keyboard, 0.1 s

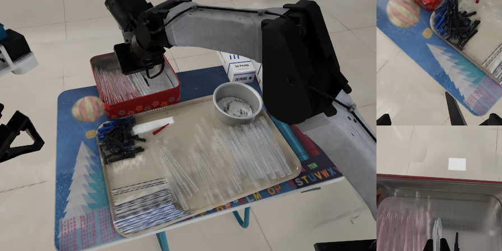R -124 433 545, -33 78 54, 88 5 47, 9. L -246 315 240, 21 91 35, 85 0 -52, 94. Camera 491, 3 78 63, 100 -4 0

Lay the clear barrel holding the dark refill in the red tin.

R> f1 x9
